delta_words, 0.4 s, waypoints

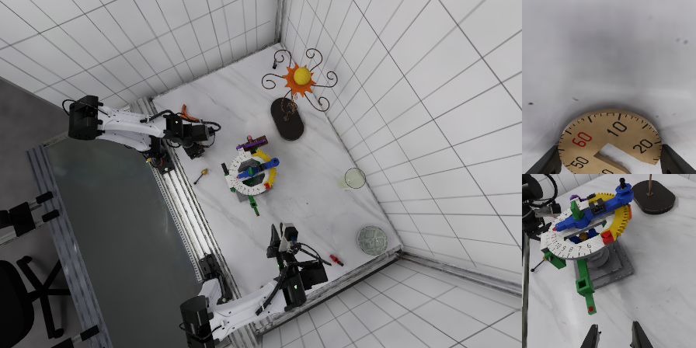R 54 769 -51, -20 50 84, 96 25 7, 27. L -305 960 288, -1 100 0, 54 0 -84, 77. Camera 976, 0 98 17, 100 0 0

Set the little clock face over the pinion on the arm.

R left 98 up 5 away 60 tipnear 4 ccw 2 tipleft 20 open 4 L right 34 up 87 near 56 tipaway 7 cw 9 tipright 14 close 41
